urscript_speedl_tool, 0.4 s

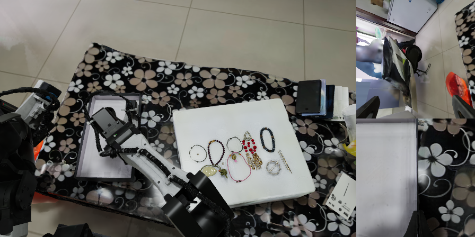R -138 755 317, 2 87 49, 100 -1 -3, 2. L -352 463 267, -46 31 83, 48 87 -6, 94. Camera 812, 0 89 45, 100 0 0

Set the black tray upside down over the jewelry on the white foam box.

speedl(in_tool([0.057, -0.002, -0.098, 0.00, 0.00, 0.07]), a=5) # right
rq_move(255) # right
speedl(in_tool([0.000, 0.000, 0.000, 0.00, 0.00, 0.00]), a=5) # left
rq_move(0) # left
